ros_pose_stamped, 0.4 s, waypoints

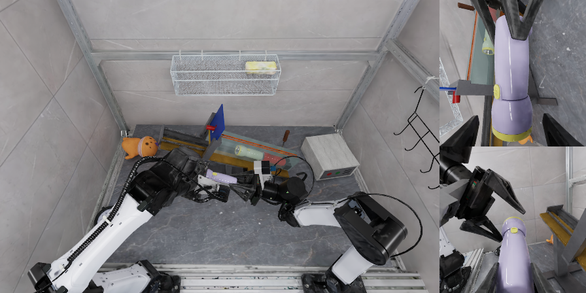R 256 30 269, 15 96 23, 98 -12 -14, 35. L 259 123 299, 61 -34 -72, -67 27 -69, 73. Camera -114 72 896, 63 0 -77, -1 -100 0
right_pose: {position: {x: 0.2560, y: 0.0303, z: 0.2694}, orientation: {x: -0.501, y: -0.367, z: -0.556, w: 0.552}}
right_gripper: {position: 0.0349}
left_pose: {position: {x: 0.2590, y: 0.1235, z: 0.2989}, orientation: {x: -0.506, y: 0.777, z: -0.331, w: 0.177}}
left_gripper: {position: 0.0729}

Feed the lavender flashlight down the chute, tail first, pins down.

right_pose: {position: {x: 0.2561, y: 0.0303, z: 0.2694}, orientation: {x: -0.501, y: -0.368, z: -0.557, w: 0.551}}
right_gripper: {position: 0.0000}
left_pose: {position: {x: 0.2647, y: 0.1167, z: 0.2861}, orientation: {x: -0.500, y: 0.783, z: -0.330, w: 0.170}}
left_gripper: {position: 0.0718}
